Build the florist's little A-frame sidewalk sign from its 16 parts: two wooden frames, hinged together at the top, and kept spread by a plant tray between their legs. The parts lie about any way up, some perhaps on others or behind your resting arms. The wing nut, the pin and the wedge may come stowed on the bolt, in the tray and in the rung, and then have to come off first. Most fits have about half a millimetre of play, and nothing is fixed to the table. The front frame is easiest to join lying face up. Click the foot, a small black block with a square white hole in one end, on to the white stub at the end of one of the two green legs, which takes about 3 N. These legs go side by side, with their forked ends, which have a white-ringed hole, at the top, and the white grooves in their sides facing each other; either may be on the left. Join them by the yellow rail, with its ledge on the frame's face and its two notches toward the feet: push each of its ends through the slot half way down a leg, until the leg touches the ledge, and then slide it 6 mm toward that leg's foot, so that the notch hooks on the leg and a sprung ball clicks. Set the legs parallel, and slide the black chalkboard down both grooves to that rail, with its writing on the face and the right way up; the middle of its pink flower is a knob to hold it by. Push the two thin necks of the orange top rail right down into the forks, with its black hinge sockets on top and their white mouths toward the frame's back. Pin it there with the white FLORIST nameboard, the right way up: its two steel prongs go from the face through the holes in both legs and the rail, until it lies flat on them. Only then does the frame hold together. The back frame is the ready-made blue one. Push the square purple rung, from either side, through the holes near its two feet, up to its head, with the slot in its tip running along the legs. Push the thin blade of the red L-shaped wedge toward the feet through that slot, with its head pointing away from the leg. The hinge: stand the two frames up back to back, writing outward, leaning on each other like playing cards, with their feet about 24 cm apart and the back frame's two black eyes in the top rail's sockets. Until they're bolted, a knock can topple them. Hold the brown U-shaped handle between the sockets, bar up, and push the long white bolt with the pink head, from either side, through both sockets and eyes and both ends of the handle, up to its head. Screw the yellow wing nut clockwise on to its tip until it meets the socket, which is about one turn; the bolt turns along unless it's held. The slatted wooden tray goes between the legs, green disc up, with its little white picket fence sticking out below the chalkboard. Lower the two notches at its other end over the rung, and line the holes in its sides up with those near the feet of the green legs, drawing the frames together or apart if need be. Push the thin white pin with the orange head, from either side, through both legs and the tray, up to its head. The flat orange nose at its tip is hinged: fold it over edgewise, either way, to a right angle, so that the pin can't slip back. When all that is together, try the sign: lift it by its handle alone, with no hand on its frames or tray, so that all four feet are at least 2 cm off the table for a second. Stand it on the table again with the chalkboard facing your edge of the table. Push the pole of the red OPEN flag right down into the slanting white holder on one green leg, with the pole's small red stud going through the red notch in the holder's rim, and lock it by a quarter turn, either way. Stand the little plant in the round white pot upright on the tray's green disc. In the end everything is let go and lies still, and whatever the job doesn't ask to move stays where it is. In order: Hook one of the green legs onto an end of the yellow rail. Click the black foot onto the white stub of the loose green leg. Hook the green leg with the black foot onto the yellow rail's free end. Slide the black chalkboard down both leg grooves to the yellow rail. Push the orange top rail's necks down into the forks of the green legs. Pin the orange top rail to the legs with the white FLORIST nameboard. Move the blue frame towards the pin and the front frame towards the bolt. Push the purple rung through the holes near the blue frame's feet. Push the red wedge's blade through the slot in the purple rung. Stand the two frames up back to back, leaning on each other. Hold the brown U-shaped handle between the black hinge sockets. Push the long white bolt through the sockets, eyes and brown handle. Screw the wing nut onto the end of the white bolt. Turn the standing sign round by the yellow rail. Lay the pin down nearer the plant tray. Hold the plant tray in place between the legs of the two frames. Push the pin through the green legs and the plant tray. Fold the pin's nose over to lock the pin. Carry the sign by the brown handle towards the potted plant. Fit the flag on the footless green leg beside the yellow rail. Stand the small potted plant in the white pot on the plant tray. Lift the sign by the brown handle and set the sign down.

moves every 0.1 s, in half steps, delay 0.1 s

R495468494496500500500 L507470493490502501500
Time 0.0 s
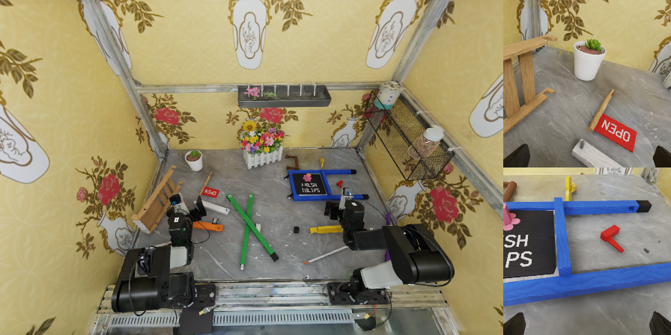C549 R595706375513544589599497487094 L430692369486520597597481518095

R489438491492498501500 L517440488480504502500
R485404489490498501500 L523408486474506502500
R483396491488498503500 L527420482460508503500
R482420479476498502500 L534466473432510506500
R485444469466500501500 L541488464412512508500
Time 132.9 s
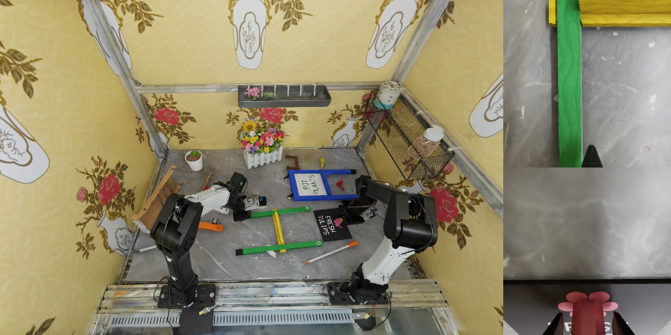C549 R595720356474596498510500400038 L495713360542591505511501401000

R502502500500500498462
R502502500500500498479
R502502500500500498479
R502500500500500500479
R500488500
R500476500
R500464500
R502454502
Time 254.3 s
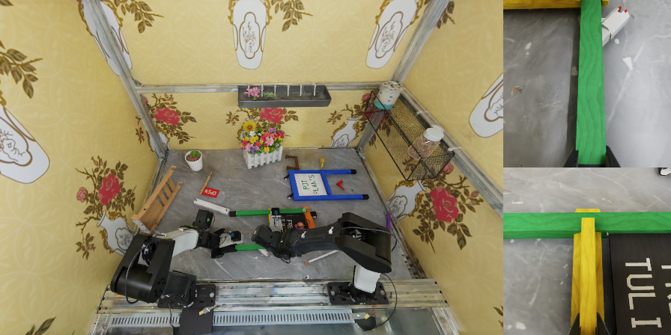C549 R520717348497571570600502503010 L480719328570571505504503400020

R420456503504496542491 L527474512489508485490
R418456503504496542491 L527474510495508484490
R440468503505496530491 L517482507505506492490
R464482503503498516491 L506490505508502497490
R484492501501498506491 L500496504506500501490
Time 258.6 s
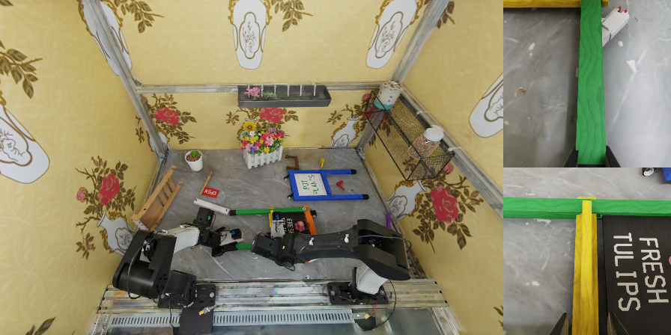C549 R521709339498572570600499504031 L481719329570571503505500400020

L498502496
L500502496
R499480494 L500502496
R503458490498500500500
R522452498490512503500 L500502496
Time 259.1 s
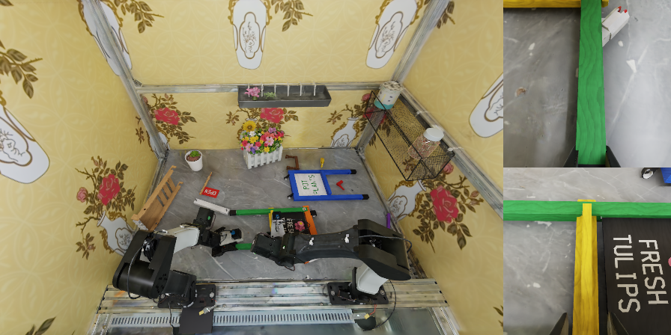C549 R520708339498571570600499504031 L481719329570571503505500400020

R541456506480520504500
R582496525460540507500
R616532536443556511500
R631552531432568522500
R628556513426572530500
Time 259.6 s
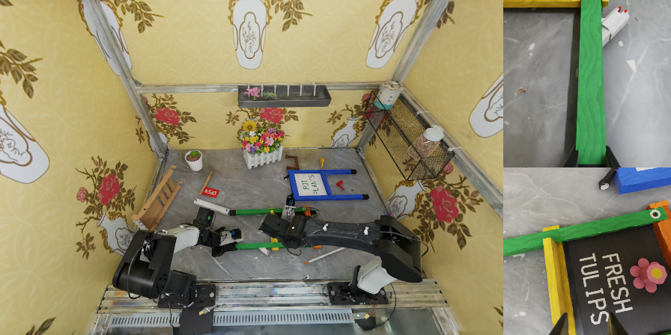C549 R530700346505577563599507484031 L481719329570571503505500400020

R612546492427574542500
R602538477428576548500
R587532462433576556500
R574526455435578560500
R560530451441578565484
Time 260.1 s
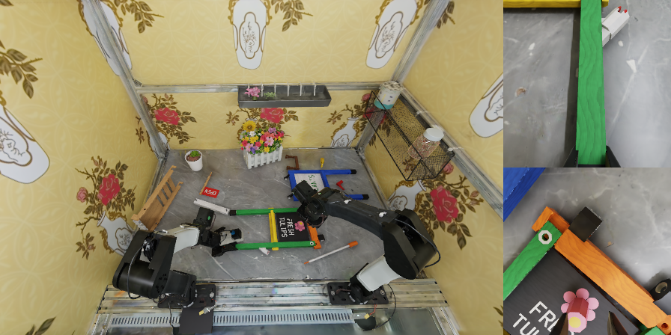C549 R559706354507597524566513426031 L481719329570571503505500400020

R551538445444580569484
R537544445450574569476
R524542450456570568484
R497526462470544553500
R478516474481522536500
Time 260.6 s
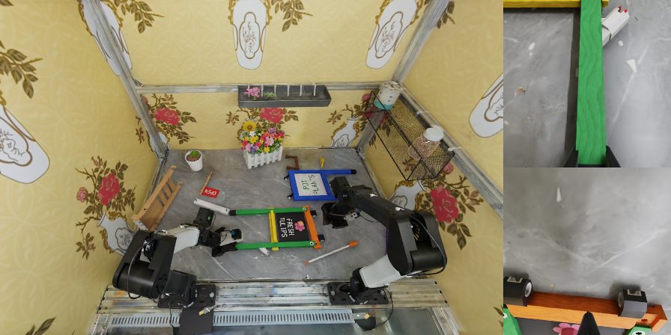C549 R576713349479598504513506401000 L481719329570571504505500400020

R466508481486504525500
R470508481488500519500
R476510480487498515500
R478510480487498513500
R482510481489500509500
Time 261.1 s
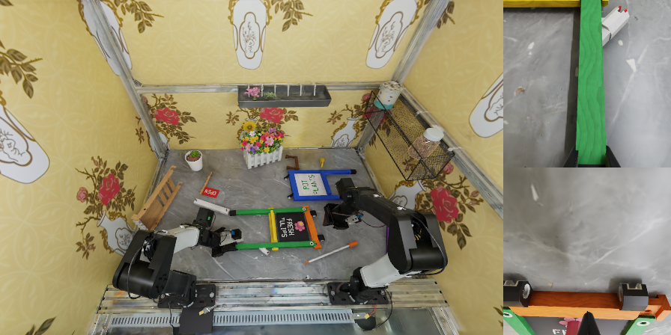C549 R574713349470595503507505400000 L481719329570571504505500400020

R488508483491500507500
R493504487494500503500
R497502490
R499502492
R502502496
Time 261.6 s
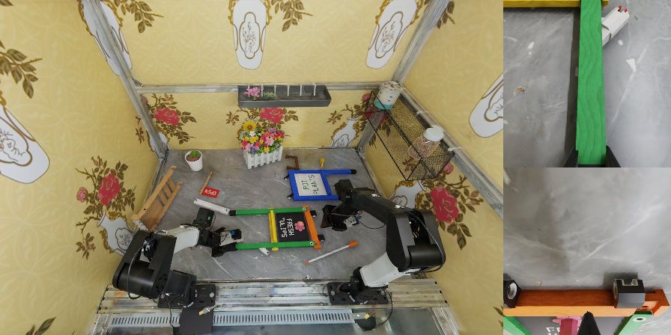C549 R572714347466594499507502400000 L481719329570571504505500400020

hold
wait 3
R498516500
R494532501500498500500
R490540501
R487538507
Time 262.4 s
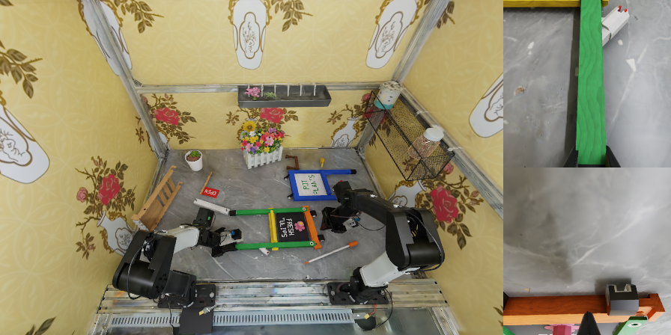C549 R572717345467594496507498400000 L481719329570571504505500400020

R483524516508498501500
R481514518510500501500
R481506518510500501500
R481504514508502501500
R481500512506502499500
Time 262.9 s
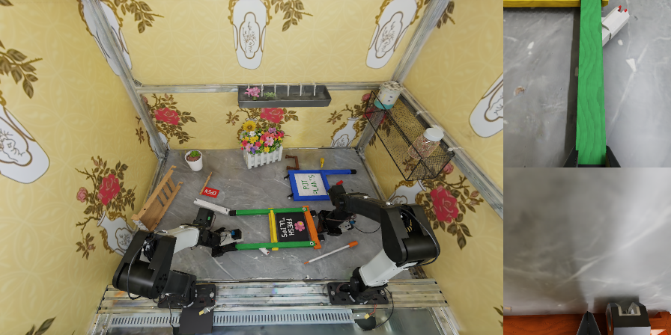C549 R568721345467594496509499400000 L481719329570571504505500400020

R481500510
R481500512
R485500511
R481498512
R477498512506500503500
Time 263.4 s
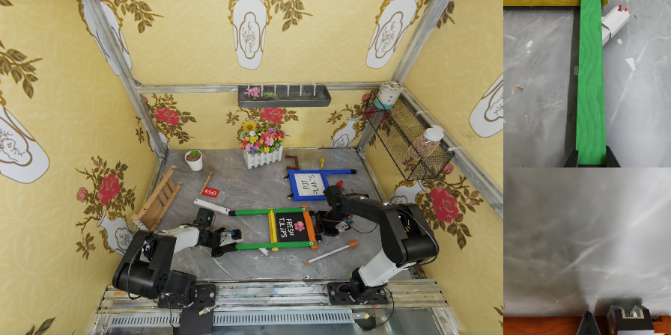C549 R566722344469595496508498400000 L480720328570572503505500400020

R479496512506498505500 L500500504
R481496512507498507500 L500498504
R485496511505500508500 L502498504
R485496511505500508500 L502498504
R485496511505498508500 L502498504
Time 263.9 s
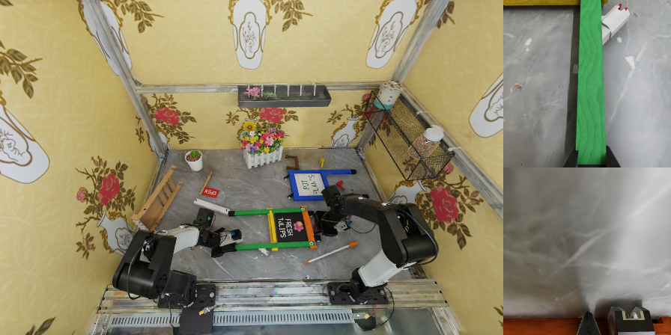C549 R565722344470595496508498400000 L480720328569572503505499400020

R485496511507498507500 L502498504
R487496511505498508500
R487496509505498506500
R489496507505498506500
R489496507505498506500
R491496507503500506500
R493496507
R495496506
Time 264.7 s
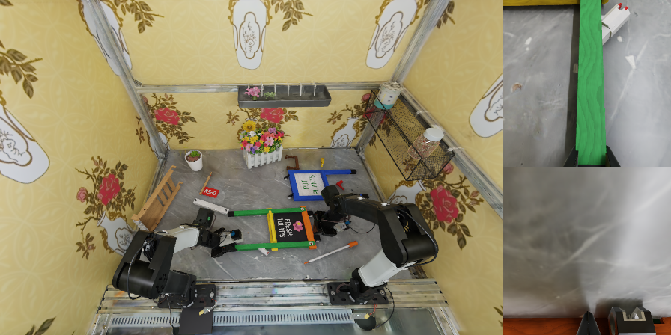C549 R564722345469595497508499400000 L480720328569572503505499400020

R494496505
R494496505
R496498504
R496498502
hold
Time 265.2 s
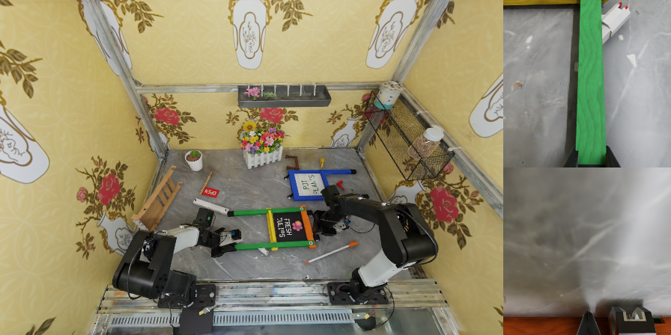C549 R564722345468595497508500400000 L480720329569573503506500400020

hold
hold
R506496501
R512492501
R528484500
R534476499499500494500
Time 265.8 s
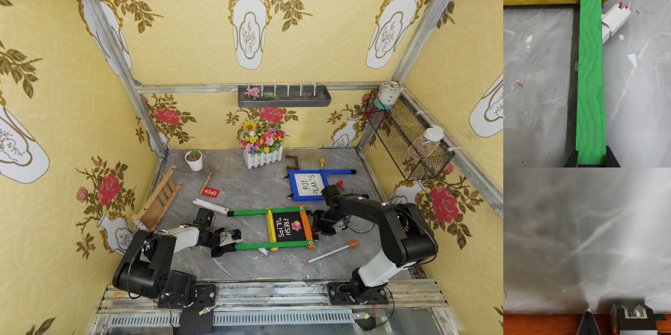C549 R563721346464593498507500400000 L480720329569573503506499400020

R540464501501498490500
R546456494501498488500
R547468488499500484500
R546486480494500480500
R542502474490500479500
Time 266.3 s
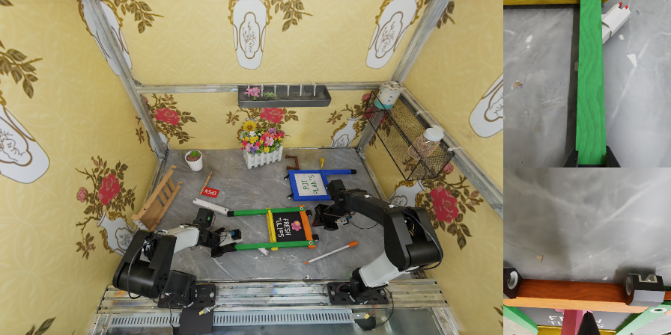C549 R563714349459591502508505400000 L480720329569573503506499400020

R540506476490500479500
R540506480494500478500
R541506484494502478500
R539506487496502480500
R533506489496502482500
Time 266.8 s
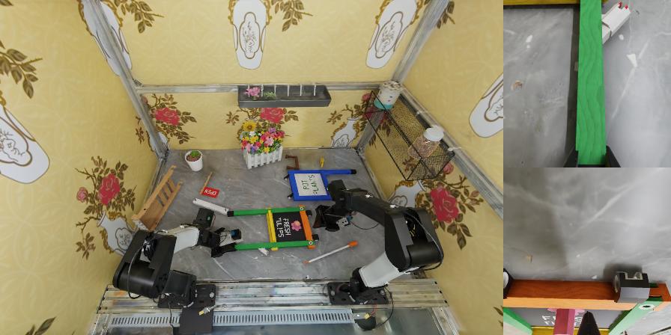C549 R564714347459591499509502400000 L480720329569573503506499400020

R526504496499500484500
R518504498501500488500
R510504501501500492500
R504502502
hold
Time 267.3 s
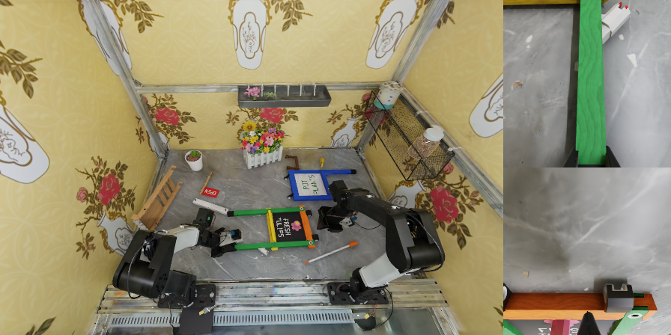C549 R568714346467594497508500400000 L480720329569573503506499400020

hold
hold
hold
L500498500500502498522
L500498500500502498522
L500500500500500498519
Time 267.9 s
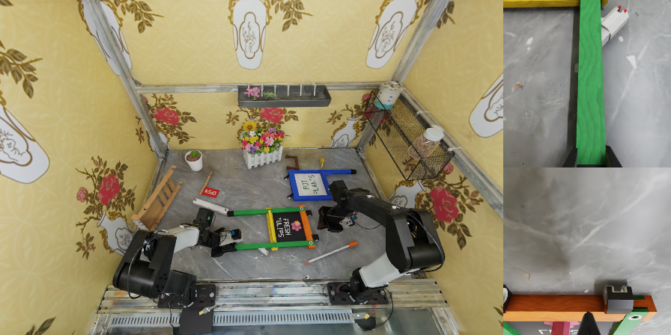C549 R568714346468595498508500400000 L481719329570571503505500400031

L492512495499498506500
L487516493497496508500
L488516495497496510500
L473500492497496510500
L457484492497498508500
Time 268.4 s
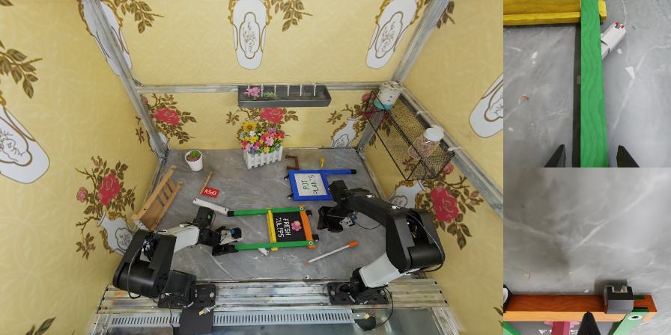C549 R568714346468595498508500400000 L481718329572569503504500400041

L449470492497498506500
L453458496
L471468492
L485482485498506502500
L495492484496504502500
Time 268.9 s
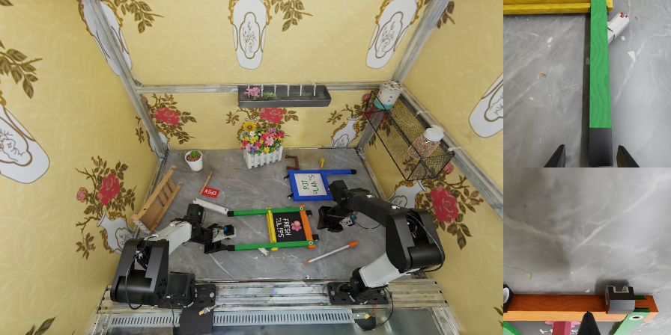C549 R568714346467595498508501400000 L474713330570571505506501400041

L495494490
L496492496
L496494498
L496494502
L496496504
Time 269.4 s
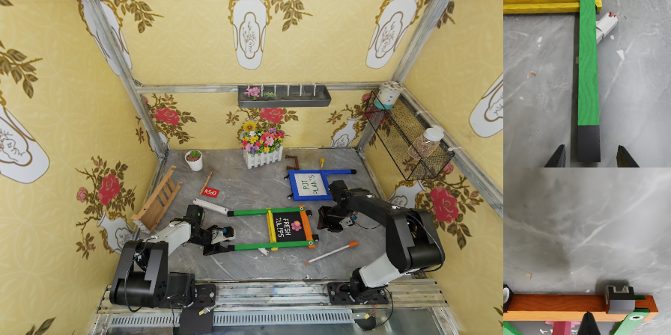C549 R568714346467595498508501400000 L474713328570571503504499400041

L498498504
hold
hold
hold
L494478503
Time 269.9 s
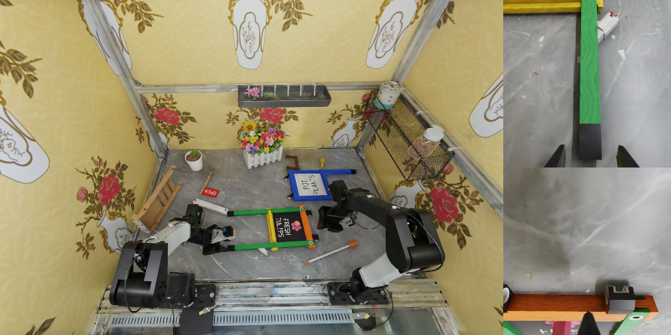C549 R568714346467595498508501400000 L473712328570572503505500400041

L488454503
L479446516501504510500
L476452522500510518500
L471478541497516532500
L467498557496520545500
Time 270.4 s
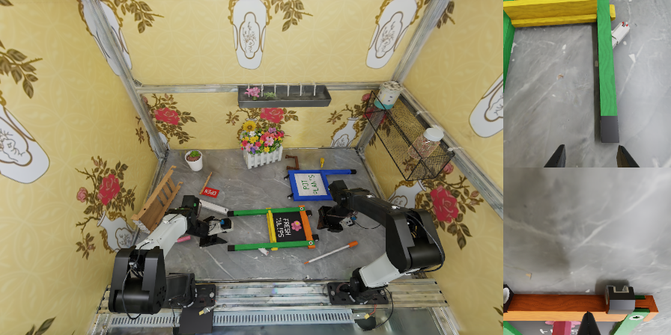C549 R568714346467595498508501400000 L471703335566575506503505400041

L464520589499528562505
L462532612502536574505
L461540626507538582505
L459546630509538584500
L461544610507534578500
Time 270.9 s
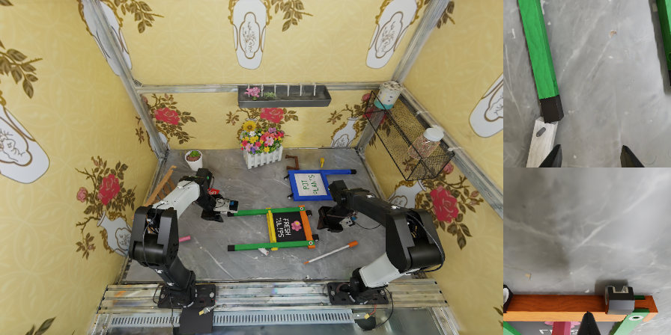C549 R568714346468595498508501400000 L466704359534594501483507402047

L464540593506530570500
L470530549500520548500
L477522514497512530500
L483516491496506518500
L491514489495504510500
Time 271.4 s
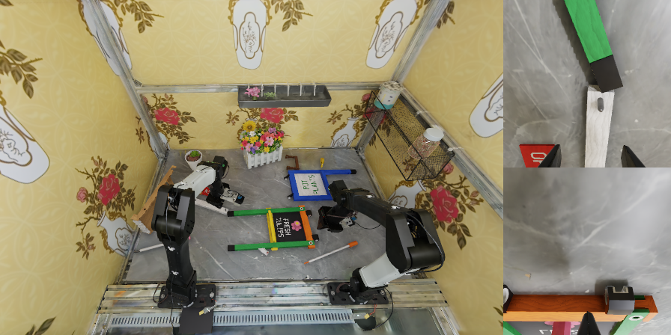C549 R568714346468595498508501400000 L462708375504600504468505405047

L497514492495504506500
L501514490494504505500
L501512492494504505500
L501512494
L502510496
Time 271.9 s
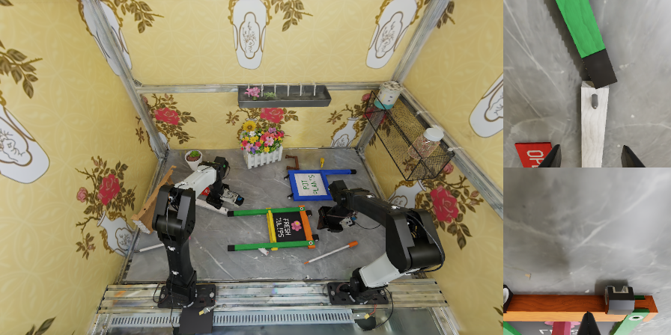C549 R568714346468595498508501400000 L461709374500600503466503406047

L500504498
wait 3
L502514500
L502530500500500498500
L502530500
L502536500
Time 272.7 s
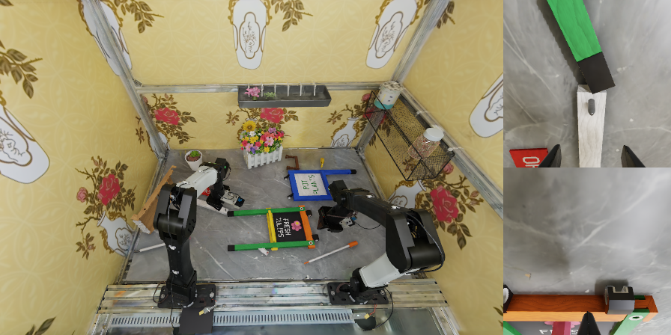C549 R568714346467595498508501400000 L461711373499600501465501406047

L504534504
L504534504504502496500
L504534504
L504526504
L505524506
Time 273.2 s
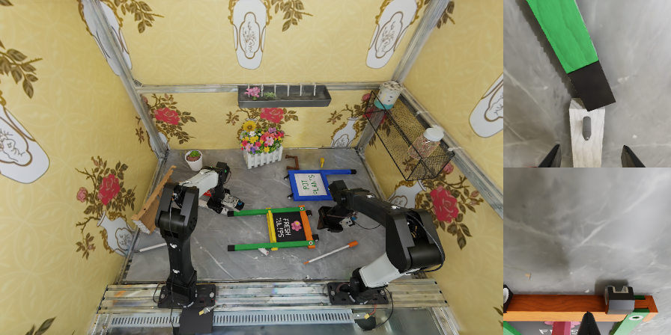C549 R568714346467595498508501400000 L461716373499600501465500406047

L505524506
L504526502
L504526500
L504520500
L504514500
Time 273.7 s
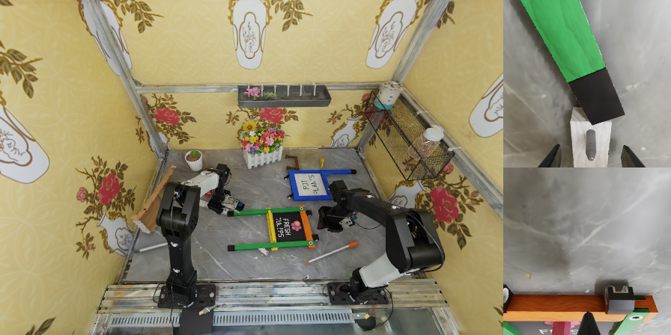C549 R568714346467595498508501400000 L461719373499600501464501407047

L504510502
L504508500
L504508498
L504508498
L504508498
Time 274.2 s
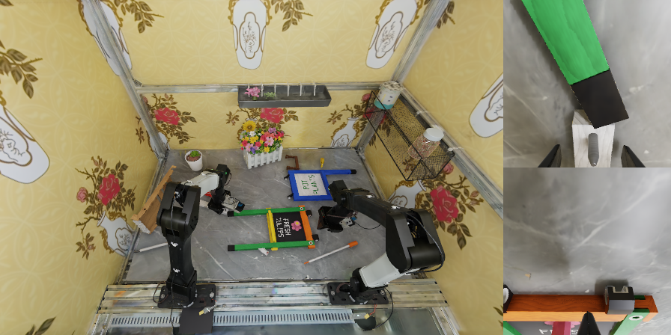C549 R568714346467595498508501400000 L461720374500600502464502407047

L502506500
hold
hold
hold
hold
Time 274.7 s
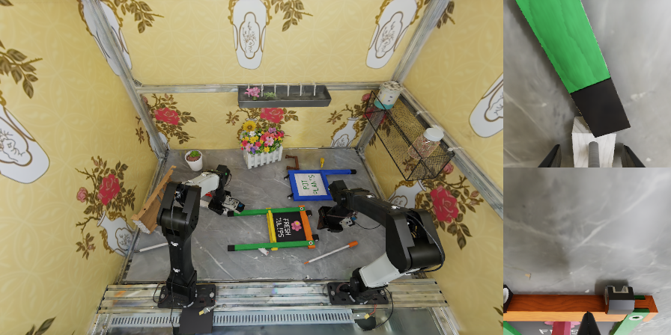C549 R568714346467595498508501400000 L462721373501600502464502407047

hold
L500500498500500500460
L500500498500500500460
L500498498500500500472
L500498500500500500476
L500498500500500500476
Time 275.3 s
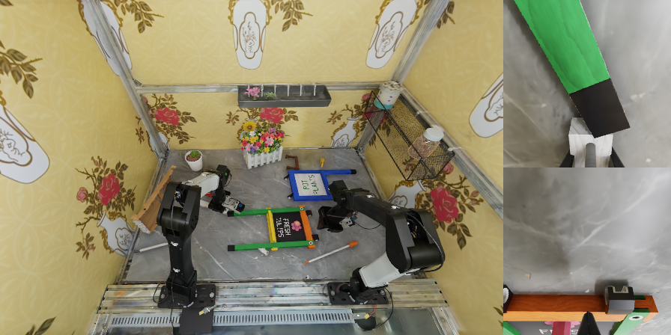C549 R568714346467595498508501400000 L462721373501600502464502407024

L500498498500500500476
L494476501
L486454503
L484438505
L481422510
L483430514
L489444509
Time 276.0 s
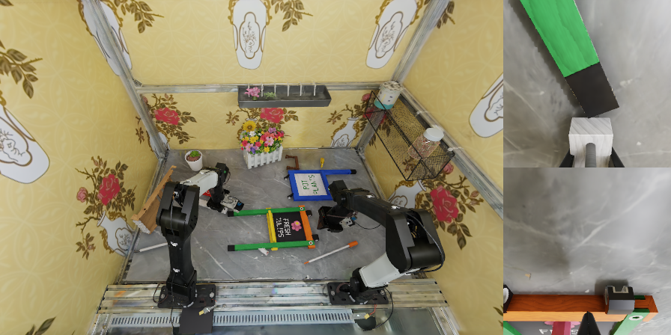C549 R568714346467595498508501400000 L461717373501600499464499407024

L493458507
L495466508
L495466512506498499490
L495466514508498499490
L495470512508498499490
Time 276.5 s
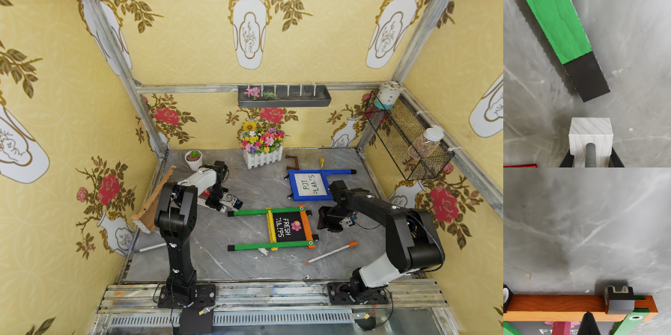C549 R568714346467595498508501400000 L460714373501600498463499407024

L495478506
L496490502
hold
hold
hold
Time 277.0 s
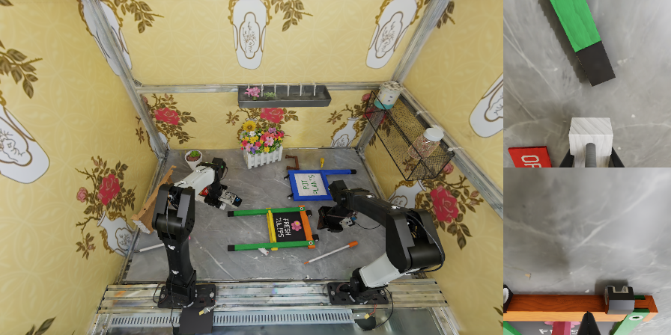C549 R568714346467595498508501400000 L459711374501600502464502407024

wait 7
R504478500 L531482511515484485490
R506456499 L562458523529470467490
R499434506506490503514 L589432526542458448490
R489422515515482507505 L607412527547454436490
R468426521529460516505 L624392523545454422490
R450436522540442521500 L634382522544456410490
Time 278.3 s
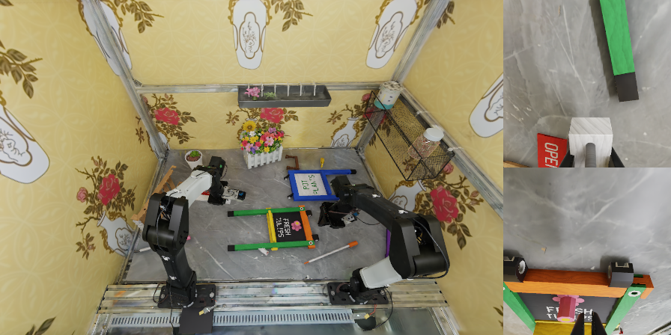C549 R568706348466594502512506401005 L468702376518596522485524404024

R432442526554426523507 L633370506536462403490
R419438533567414526500 L630358495531468397490
R411430538577410527507 L617354484525480399490
R411426540583408529505 L604356477522488404490
R411422534587408529507 L595354458516498406490
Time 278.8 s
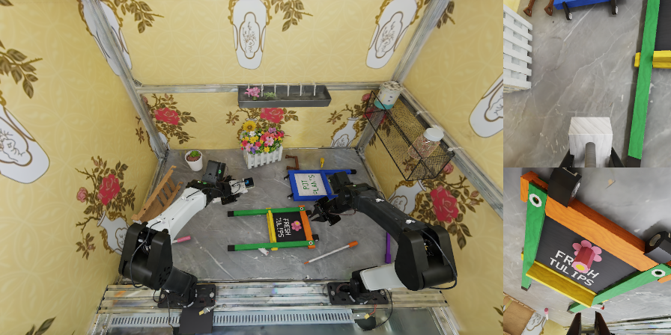C549 R556697350450586510548538421013 L487680374553570547525541412024

R410418528591408528505 L589348440512506405490
R409412520595410528507 L581344417510518405490
R411406514599412528505 L572338403510524405490
R414404503601414529507 L558346387506534411490
R417402497603416529505 L549352373505540415490
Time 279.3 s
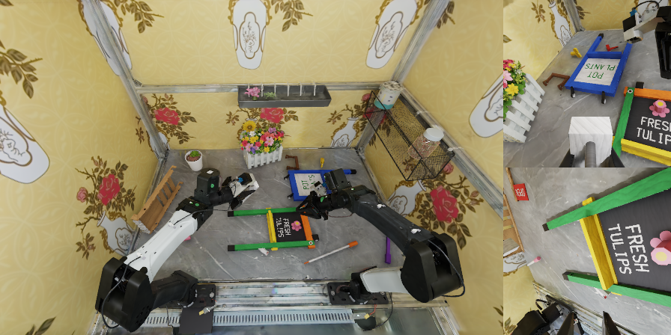C549 R543686352432571516566570473023 L498660362578537550542529414024

R423402487603418529508 L533368371504544427490
R424402481605420529505 L523382370502546436490
R429400470607422531507 L511396369501548444490
R433398464609424533505 L504410365502550450490
R440398455611426534508 L501434400503538464490
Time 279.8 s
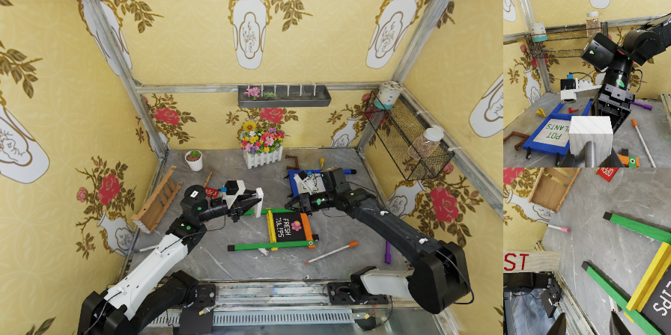C549 R528669348413549512548573550035 L504639338596498529529510405024

R446398451614428538505 L502454436506524475490
R451398442614432540507 L503472470505514486490
R456400436616434542505 L502486482505508492490
R464404435610438541506 L503492486505506494490
R470410436604444541500 L503494488505506494490
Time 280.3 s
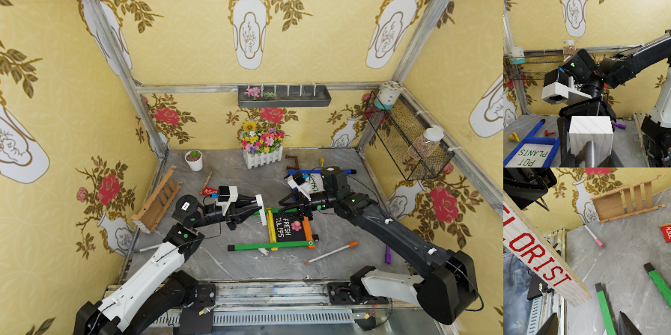C549 R519654337404528497506532594047 L504632329598487518519507402024

R480434458577460531500 L503492490506504495490
R488452475552474524500 L501492494506502495490
R493468489531486515500 L500492496
R495476492521490510500
R495478494517494509500
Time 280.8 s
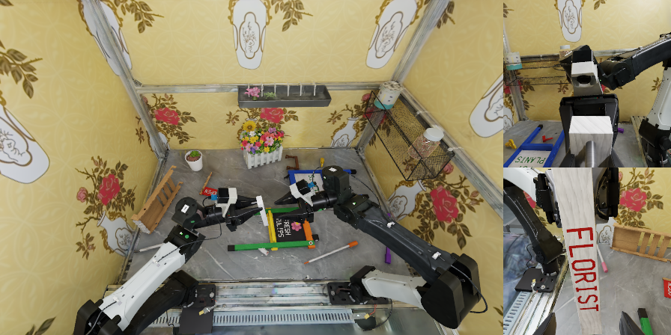C549 R517647331403519486486500599049 L504632328598484516517509402024

R495480494515494509500
R496482496511496507500
R496486498506496505500
R498492500
R498494500
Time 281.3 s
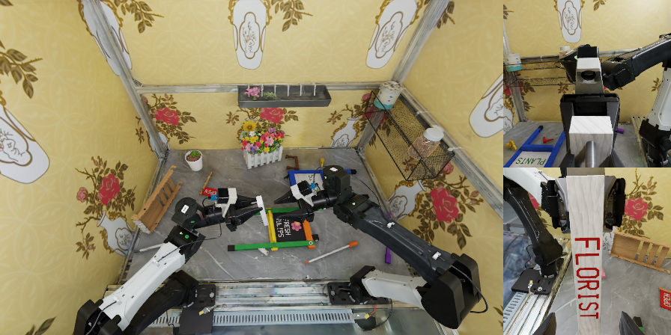C549 R516645331403516484483493598049 L504631328597484515517509402024

hold
hold
hold
R484500501
R470504499500500502500
R470506501
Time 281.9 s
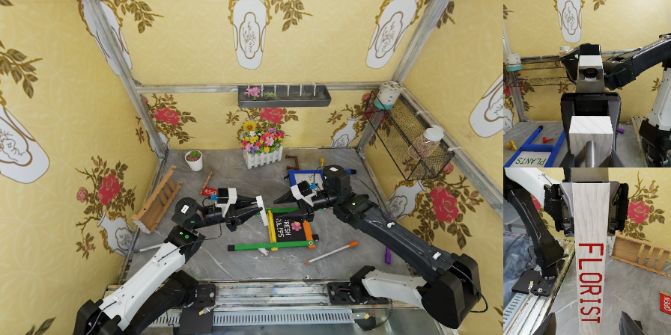C549 R516644330403515484482492598049 L504631328597484515517509402024

R471510511498506500500
R473516514498510498500
R473520512496508498500
R475522514496508496500
R479524516494510497500
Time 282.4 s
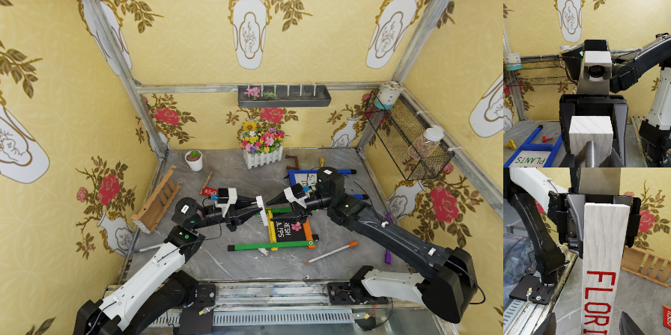C549 R510643328403513481479488597049 L504632328598484516517509402024

R479524514494510497500
R479522512494508497500
R483526512494508495500
R489528515492508495500
R493524515494508495500
